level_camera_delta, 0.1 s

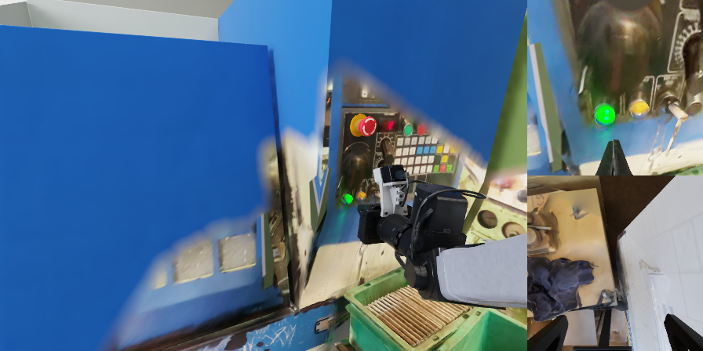R 646 123 -388, 47 88 10, 24 -2 -97, 92. L 214 227 512, -22 3 98, 98 1 22, 0. Camera 450, 0 28 96, 100 0 0

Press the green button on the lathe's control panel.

R500500500 L498487505503498500500
